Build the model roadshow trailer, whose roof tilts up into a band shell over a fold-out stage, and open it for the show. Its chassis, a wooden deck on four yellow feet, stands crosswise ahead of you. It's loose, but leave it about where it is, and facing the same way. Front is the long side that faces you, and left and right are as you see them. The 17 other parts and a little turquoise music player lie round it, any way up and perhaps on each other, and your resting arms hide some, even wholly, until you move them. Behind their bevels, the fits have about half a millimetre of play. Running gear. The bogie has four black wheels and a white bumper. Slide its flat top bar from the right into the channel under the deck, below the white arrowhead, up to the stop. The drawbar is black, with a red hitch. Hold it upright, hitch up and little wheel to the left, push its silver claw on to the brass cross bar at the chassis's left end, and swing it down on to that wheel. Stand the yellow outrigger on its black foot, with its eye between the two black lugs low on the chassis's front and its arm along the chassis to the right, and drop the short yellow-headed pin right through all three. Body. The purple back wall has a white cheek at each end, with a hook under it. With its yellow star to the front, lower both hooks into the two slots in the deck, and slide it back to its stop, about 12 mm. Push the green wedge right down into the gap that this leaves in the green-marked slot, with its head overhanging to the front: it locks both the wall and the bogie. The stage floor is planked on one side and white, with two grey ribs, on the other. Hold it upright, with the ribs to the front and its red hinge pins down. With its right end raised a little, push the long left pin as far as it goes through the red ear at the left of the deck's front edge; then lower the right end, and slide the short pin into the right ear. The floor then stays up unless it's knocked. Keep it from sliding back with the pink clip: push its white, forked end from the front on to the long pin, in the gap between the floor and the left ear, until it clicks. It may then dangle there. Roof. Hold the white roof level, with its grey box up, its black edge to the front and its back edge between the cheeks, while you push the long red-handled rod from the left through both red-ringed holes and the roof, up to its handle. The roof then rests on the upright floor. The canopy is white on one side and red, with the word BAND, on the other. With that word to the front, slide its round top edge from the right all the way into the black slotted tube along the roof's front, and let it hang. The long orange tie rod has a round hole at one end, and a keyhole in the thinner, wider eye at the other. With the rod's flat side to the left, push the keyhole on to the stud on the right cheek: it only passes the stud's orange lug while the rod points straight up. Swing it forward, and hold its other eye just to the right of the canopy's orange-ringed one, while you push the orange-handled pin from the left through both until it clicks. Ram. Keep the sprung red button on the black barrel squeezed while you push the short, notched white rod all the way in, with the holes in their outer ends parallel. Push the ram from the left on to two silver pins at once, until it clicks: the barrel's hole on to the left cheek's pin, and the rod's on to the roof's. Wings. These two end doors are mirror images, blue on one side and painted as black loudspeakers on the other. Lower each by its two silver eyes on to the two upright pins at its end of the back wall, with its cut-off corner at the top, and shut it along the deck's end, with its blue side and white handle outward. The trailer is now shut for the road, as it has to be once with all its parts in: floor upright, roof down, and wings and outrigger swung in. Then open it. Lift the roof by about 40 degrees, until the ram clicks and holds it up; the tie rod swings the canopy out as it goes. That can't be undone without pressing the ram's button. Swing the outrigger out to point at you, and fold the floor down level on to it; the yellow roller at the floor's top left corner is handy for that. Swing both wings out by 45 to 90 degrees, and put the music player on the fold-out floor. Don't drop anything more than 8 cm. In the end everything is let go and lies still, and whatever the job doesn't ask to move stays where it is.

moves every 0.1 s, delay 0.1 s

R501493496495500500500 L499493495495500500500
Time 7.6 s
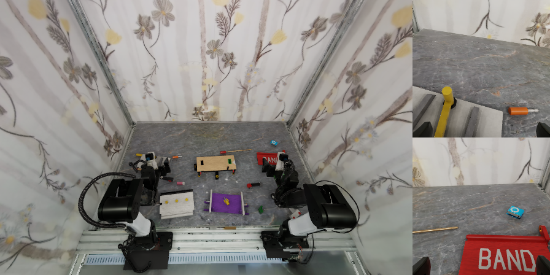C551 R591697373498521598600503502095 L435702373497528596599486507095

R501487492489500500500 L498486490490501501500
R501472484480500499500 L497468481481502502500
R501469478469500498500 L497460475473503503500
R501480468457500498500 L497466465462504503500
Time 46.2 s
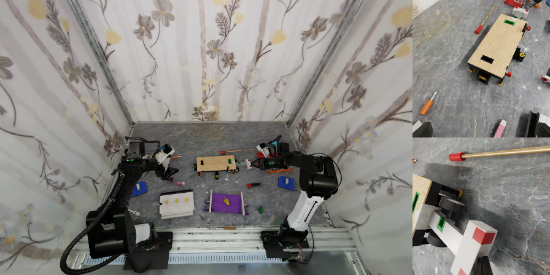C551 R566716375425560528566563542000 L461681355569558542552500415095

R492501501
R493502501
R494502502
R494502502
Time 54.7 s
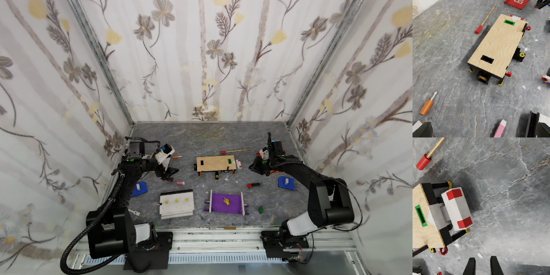C551 R562705361458586529578551462016 L461681355569558542552500415095

R521494467469544486505
R521496464469543486500
R521500462469543486506
R520505461468543485500
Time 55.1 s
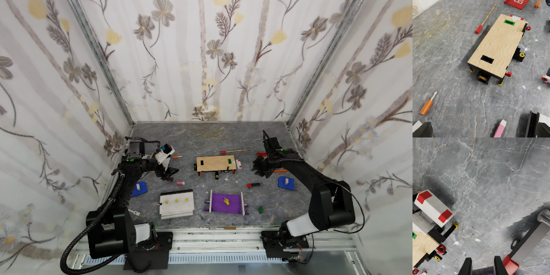C551 R564701354474595516560529426023 L461681355569558542552500415095

R517520464471537486507
R514530469476530487505
R512528477485521489500
R510524483491513491500
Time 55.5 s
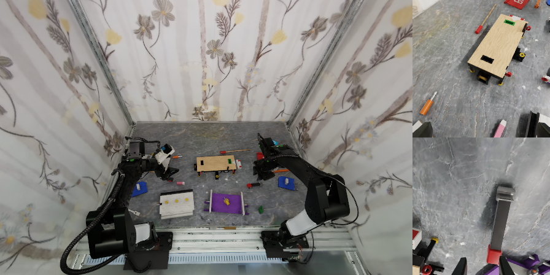C551 R566706348483598500539507408029 L461681355569558542552500415095

R508516489495508493500
R508511493498505494500
R507508495498503494500
R508507494498502494500
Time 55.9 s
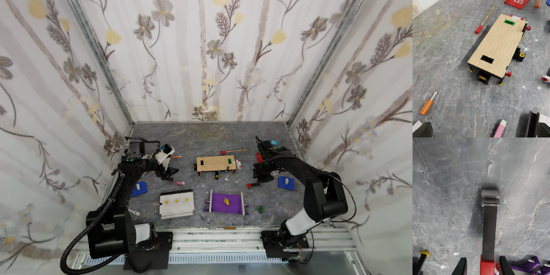C551 R567709346484599498532503405029 L461681355569558542552500415095

R508507493498502494500
R508507493498502494500
R508507493498502494500
R508507493498502494500
R508507493497502494500
R506505494498502494500
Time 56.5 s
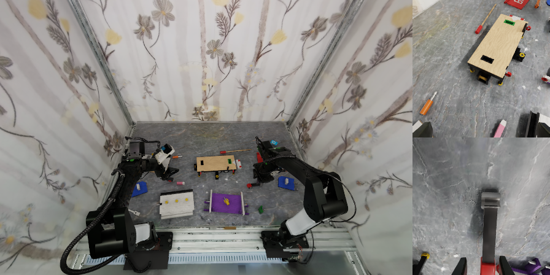C551 R567710346485599497532502405029 L461681355569558542552500415095

R505504495498502495500
R505504495498501495500
R506504495498501496500
R506504495498501496500
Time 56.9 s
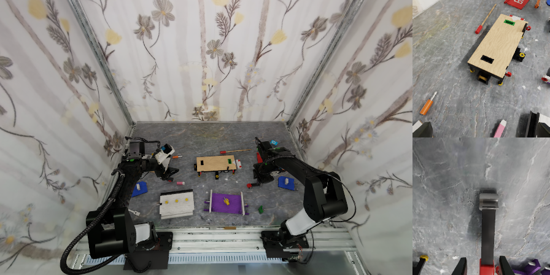C551 R567710346486599497532502405029 L461681355569558542552500415095

R505504495498501496500
R505504495498501496500
R505504495498501496500
R505504495498501496500
R505504495498501496500
R505503495498501496500
R504503495498501497500
R503502496
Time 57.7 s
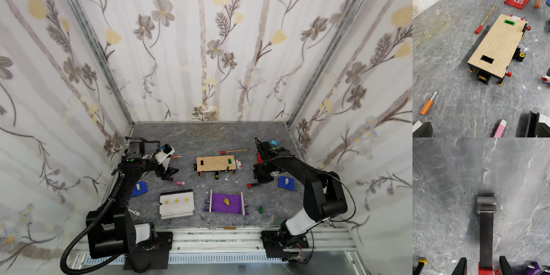C551 R568710345488599497531501405029 L461681355569558542552500415095

R502501496
R501501496
R501501496
R501507496
R500512496
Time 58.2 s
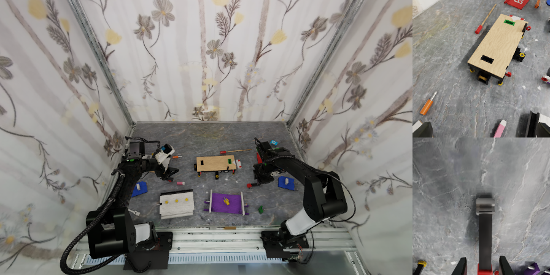C551 R568710345489599497530500405029 L461681355569558542552500415095

R499517497
R498517500
R498515503
R498511504
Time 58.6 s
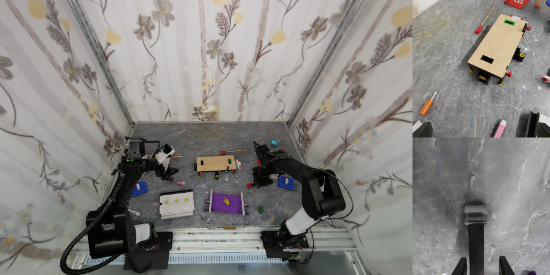C551 R568716343490599494531497405029 L461681355569558542552500415095

R498509504
R498508504
R498509503
R498508503
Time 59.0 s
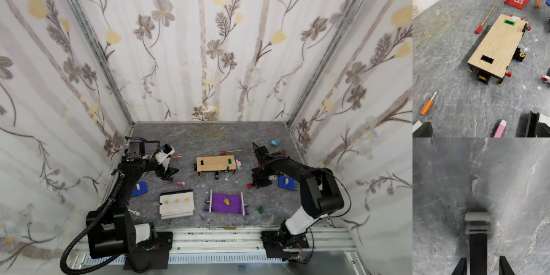C551 R568718344490599495531498405029 L461681355569558542552500415095

R499507502
R499506502
R499505502
R499503502
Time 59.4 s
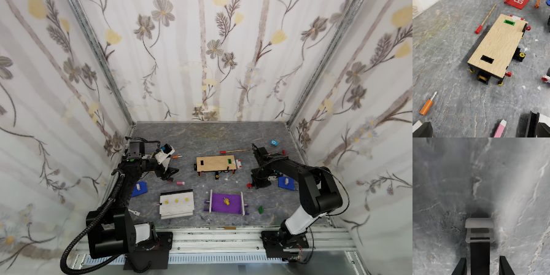C551 R567721344490599495530498405029 L461681355569558542552500415095

R500502501
hold
hold
hold
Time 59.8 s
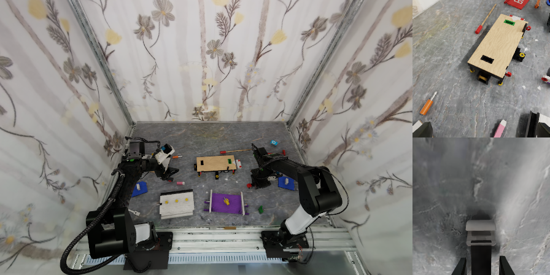C551 R567721344490599495530498405029 L461681355569558542552500415095

R500500501501501499488
R500500501501501499488
R500500501501500500491
hold
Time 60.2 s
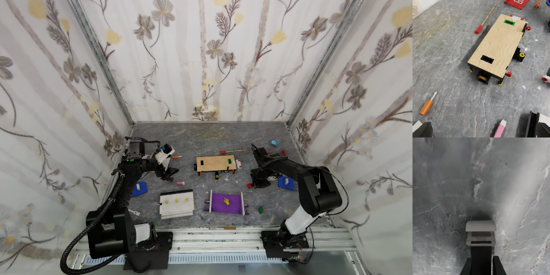C551 R567721344490599496530499405017 L461681355569558542552500415095

hold
hold
hold
R500499500500500500490
R500499500500500500490
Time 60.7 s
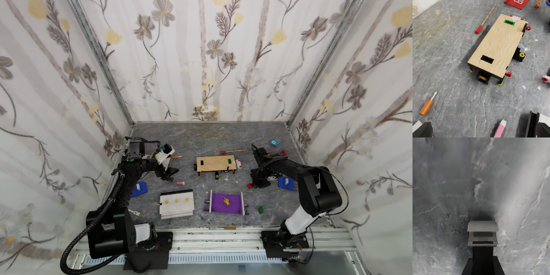C551 R567721344490599496530499405015 L461681355569558542552500415095

R500499500500500500491
R500499500500500500491
R500499500500500500492
R500497500
R500494500
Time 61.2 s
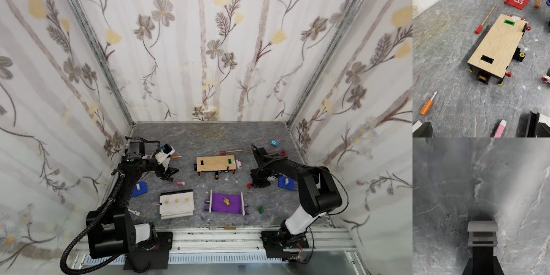C551 R567721344490599496530499405015 L461681355569558542552500415095

R500484500
R500474500
R500468501
R499467503
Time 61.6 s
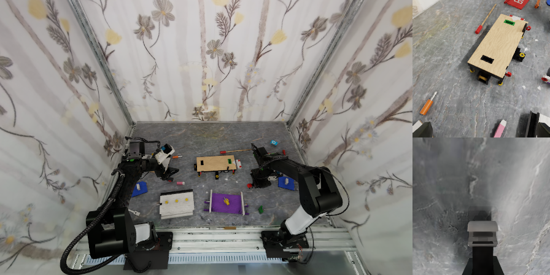C551 R567718344490599495530498405015 L461681355569558542552500415095

R500477501
R500486499
R501491499
R500491501
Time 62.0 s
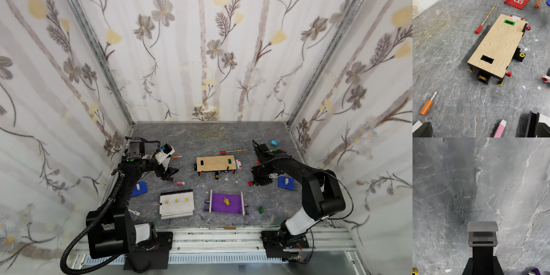C551 R567714344490599495530498405015 L461681355569558542552500415095

R500492502
R499491503
R499492504
R499492504
R499492504
R499491504
R499492504
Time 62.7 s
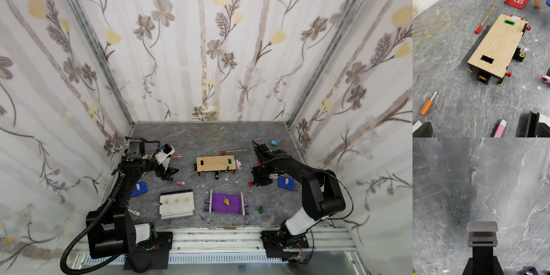C551 R567714343491599494530497405015 L461681355569558542552500415095

R499492503
R500493503
R500493503
R500493503
R499493503
R499493503
R499494503
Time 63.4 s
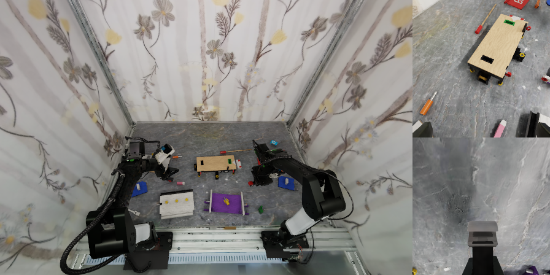C551 R567713344490599494530497405015 L461681355569558542552500415095

R500496502
R500496502
R500497502
R500497501
R500497501
R500497501
R500497501
R500498501
R499498501
R499498502
R482482507501498509490 L518488494501500507482
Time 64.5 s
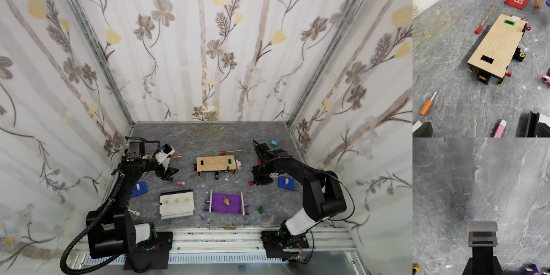C551 R567712344490599495530498405015 L461681355569558542552500415095

R464465512501495517490 L536475488502501514482
R443454516501492527490 L552461483503500520480
R429454514499490534490 L552453485504496524489
R423460509496488537490 L548459487502491526484
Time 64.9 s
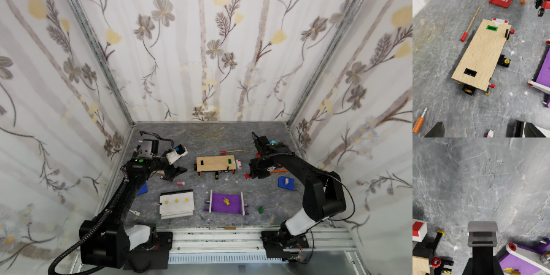C551 R555698351472596501534511407015 L480669349565566538541513409067

R421465508494487538490 L544469488500487528489
R418465508495486540490 L543479492499485531481
R416463510496486541490 L542485496500484533487
R415464507497487541490 L531501505501485529481
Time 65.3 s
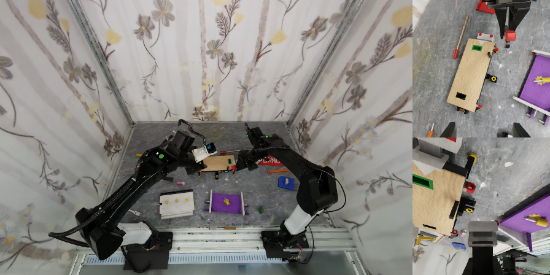C551 R533688353442581492540520411015 L504656342548578539534525409045

R414467506498488540490 L519515512502485524487
R439476503498492530490 L498523516501486517493
R463484504499495520490 L492519517502489511500
R482488506500498513490 L491507513503492505500
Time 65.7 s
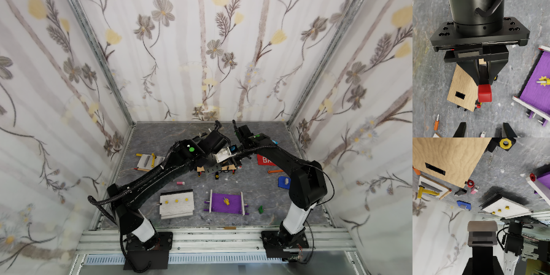C551 R515682353425564484542529414015 L511661344531586541535530411033

R489493506500499509490 L493502510503494503500
R492495505500499507490 L495502508502495502500
R493497504500499506490 L496502507502496502500
R493498504500499505490 L496502506502496502500
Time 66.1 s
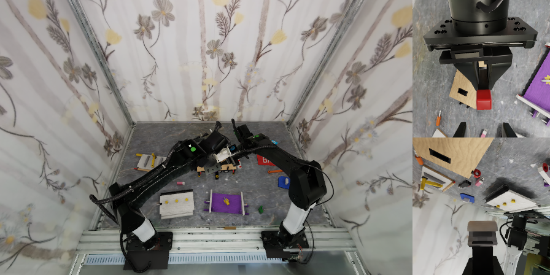C551 R513680354422560484541531414015 L510661345529586543537531412033

R494498504500499505490 L497502506502497502500
R494498503500498505490 L496502506502497502500
R494498503500498505490 L496502507502496502500
R494498503500498505490 L497502506502497502500
R494498503499499505490 L497502506502497502500
R494498503499499505490 L497502506502497502500
R494498503500498505490 L496502507502497502500
R494498503500498505490 L496502507502496502500
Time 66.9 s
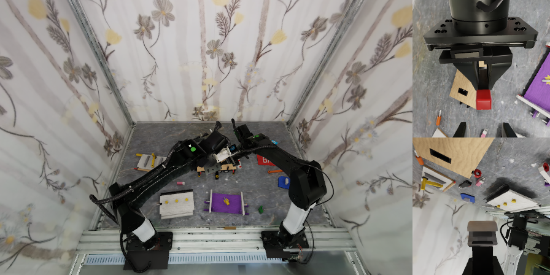C551 R513680354422560484541530414015 L510661345528586543537532413033

R494498503500498505490 L497502506501497502500
R494498503500498505490 L498502505501497502500
R494498503500498505490 L498502504
R494498503500498505490 L498502504
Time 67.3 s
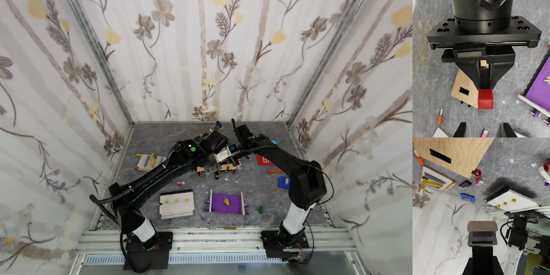C551 R513680354422560484541530414015 L510661346527586544537532413033

R494498503500498505490 L498502504
R494498503500498505490 L498502505
R494498503500499505490 L498502504
R496499503500499504490 L498502504
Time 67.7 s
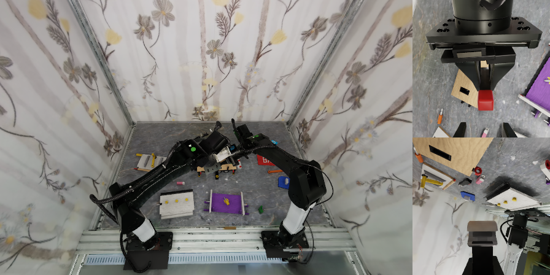C551 R512680354420558483541531414015 L510661346527586544538532413033

R498499502 L498502504
L498502505
L498502504
R500501502 L499502503
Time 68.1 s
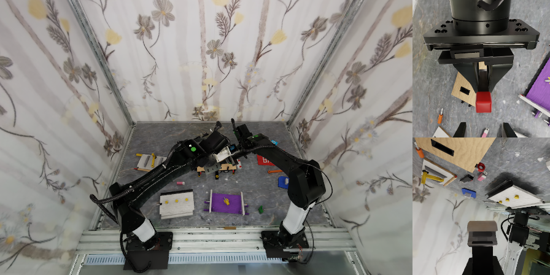C551 R511679354419556483541532414015 L510661346527586544538533413033

R500501502 L499501503
L498501503
L499501503
L499501503
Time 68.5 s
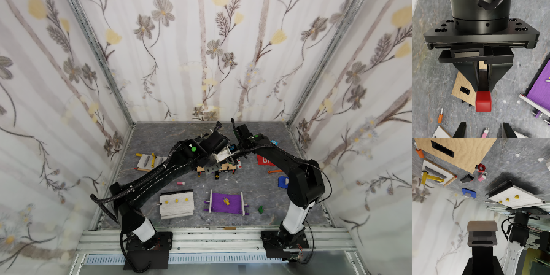C551 R511680354419556483540532414015 L510662346526586544538533414033

L499501502
L501506505
L503511508
L503514509
L504516509
L504514509
L504511510
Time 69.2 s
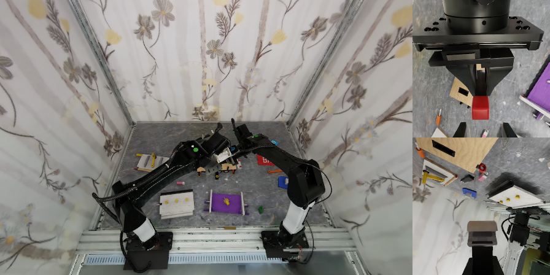C551 R511679354419556483540532414015 L511665347525586544538533413033

L504510510
L503510509
L502510508
L502510508
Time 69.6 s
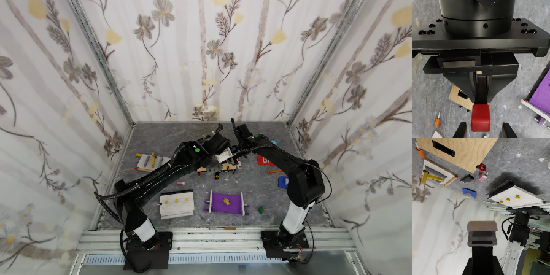C551 R511679354419556483540532414015 L511667348526586544538533414033

L502508507
L501506506
L501505505
L500505505
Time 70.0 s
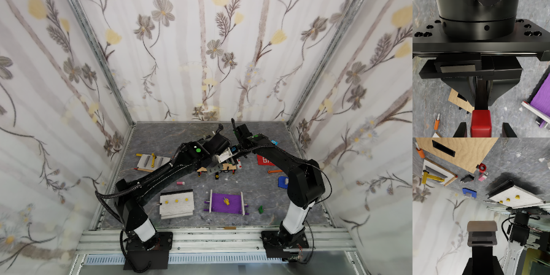C551 R511679354419556483540532414015 L512668349526586544539533414033

L500505504
L500505504
L500505504
L499505504
L499505504
L500505504
L500505504
L499505504
L499505504
L500505504
L500505504
L499505504
L500505504
L500505504
L499505504
L500505504
L500505504
L499505504
L500505504
L500505504
L499505504
L500505504
L500505504
L500505504
L500505504
L500505504
L499504504
L499503503
L499501502
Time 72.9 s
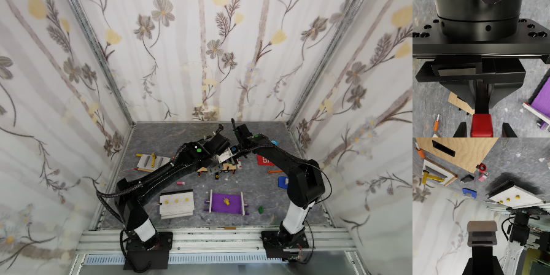C551 R511679354419556483540532414015 L512669350525586544539533414033

hold
hold
L499500501501500500488
L499500500501500500488
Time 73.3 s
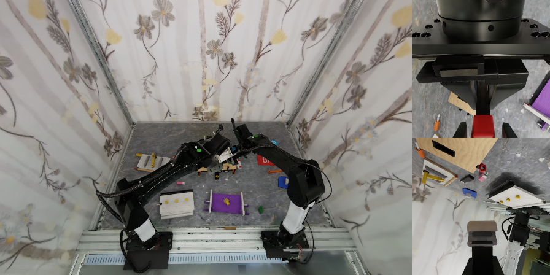C551 R511679354419556483540532414015 L512669350525586545539533414030

L499499500501500500481
L500498500501500499487
L500498498500501499490
L500498498500501499491
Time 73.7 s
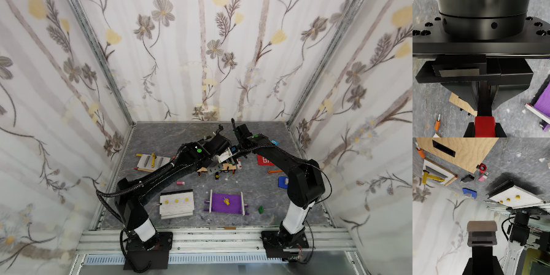C551 R511679355419556483540532414015 L512670350525586545539534415018

L500497498500501499491
L500497498
L500497498
L500497498
L500497498
L500497498
L500497498
L500497498
L500497498
L500497498
L500497499
L500497499
L499497499
L499497499
L500497499
L500497499
L500497499
L499497499
L500497499
L500498499
L500498499
L499497499
L500497499
L499497499
L499497499
L500497499
R500500499500500500514 L500497499
R500500499500500500509 L499497499
R504498501500501500507 L500497499
R509496503 L500497499
R517490504 L500497499
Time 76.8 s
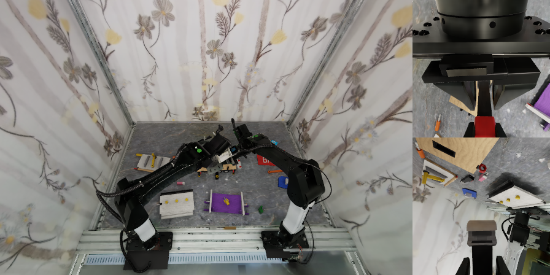C551 R511680355419556483540532414024 L512670350525586545539534414018

R524485505 L500497499
R523484503 L500497499
R520486499 L500497499
R512491495 L500497499
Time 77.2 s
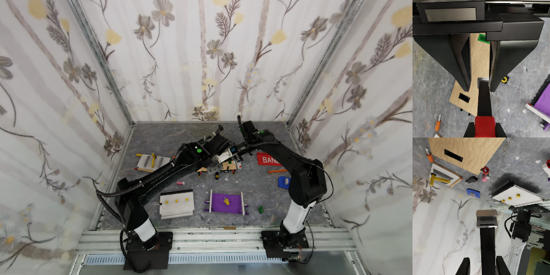C551 R518676358419556485538531413024 L512670350525586545539534414018

R506495494 L500497499
R503496495 L500497499
R502496497 L500498499
R502496498
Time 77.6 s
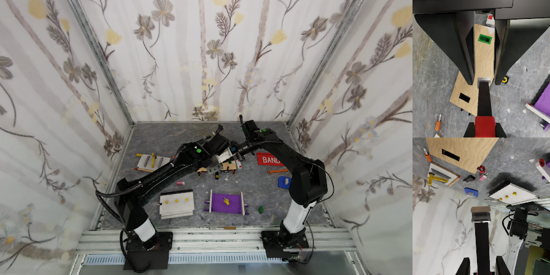C551 R519675357419556483539530413024 L512669350525585546539534414018

R501496499503499500500
R501496499503499500500
R501496499503499500500
R501497499
R501497499
R501497499
R499501497509496499500 L483503507497502503490
R497505494515493498500 L465507514493504505490
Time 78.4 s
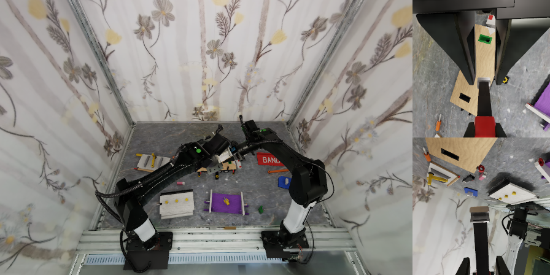C551 R519675357419556483539530413024 L512669350525585545539534414018

R495513493527488495500 L443515521488508509490
R493520492536485493500 L431521522484512512490
R493525495543482492500 L430529518480518514490
R494526500547482492500 L433535516478521514490
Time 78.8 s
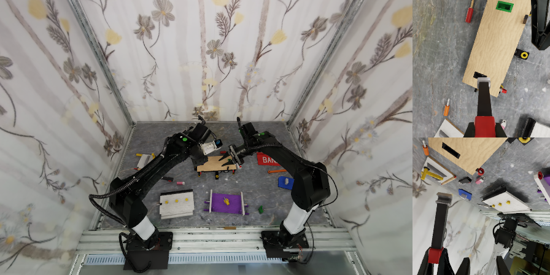C551 R517679352423562486551548428024 L488673360518592534536527410018

R494526505550482492500 L444547517475524514490
R493524506552482492500 L451557517473525514490
R492522508553482492500 L482557510478522511490
R492520510554482493500 L510552503483518507490
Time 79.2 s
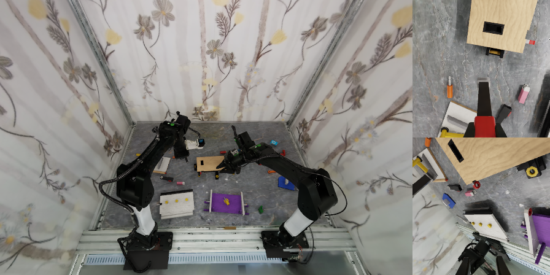C551 R514688348429570499566566464024 L470688369508599511519509402018

R492518512554482493500 L523532497490513503490
R491517514554483494500 L525515498495509501490
R490514514555483494500 L515505500497504500490
R490512514555483495500 L507503501497502500490
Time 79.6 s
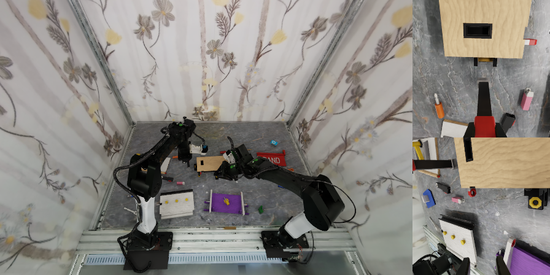C551 R513696345432572513573569502024 L476695369506600504509504400018

R489509514556483495500 L504507499496501500490
R488506515556483496500 L503509497495501501490
R489501515551485497500 L503509497495501501490
R489496516546488498500 L502509497495501501490
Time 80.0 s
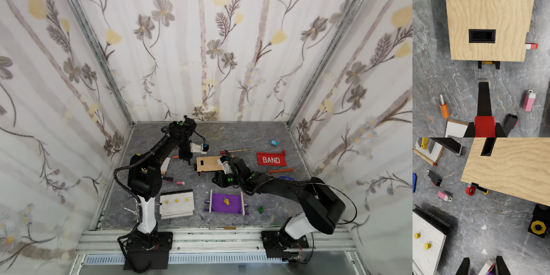C551 R510705343431566530570552549024 L477693369507600506508505400018

R492492517534493500500 L503509497495501501490
R495493515523497500500 L503509497495501501490
R499494512515500501500 L503509497495501501490
R501497509510501500500 L503509497495501501490
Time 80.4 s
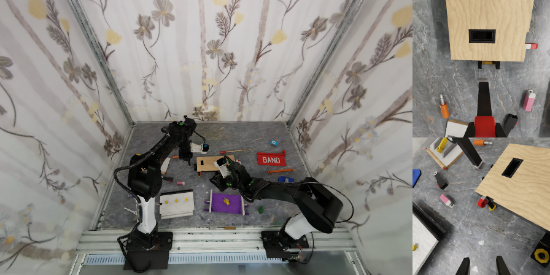C551 R507703346428557539565539565024 L477693369507600506508505400018

R502500506507501500500 L503509497495501501490
R503502505506502499500 L502508496495501500490
R503502505505502499500 L501505496497501500490
R503503505505502499500 L501501497
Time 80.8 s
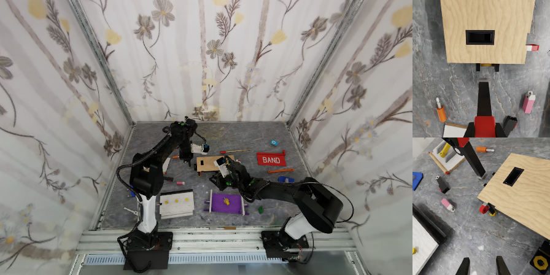C551 R507703346427556540565538566024 L477696369506600502508502400018

R503503504505502499500 L501500498
R503503504505502499500 L501500498
R503503504505502499500 L501500498
R503503504505502499500 L501500498
R502503504505502499500 L501500498
R502502503504501500500 L501500498
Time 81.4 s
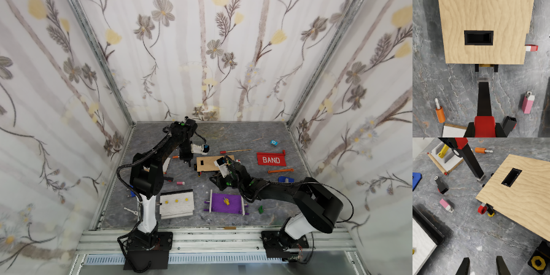C551 R507703346428556541566537566024 L477696369506600502508502400018

R501502503503501500500
R501502503503501500500
R501503503
R502502503
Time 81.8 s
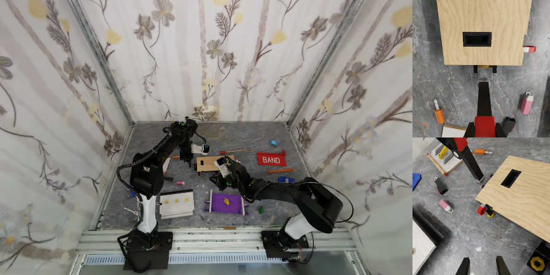C551 R507703347428555541566536566024 L477696369506600502508501400018

R502502502
R502502502
R502502502
R502502502
R502502502
R501502502
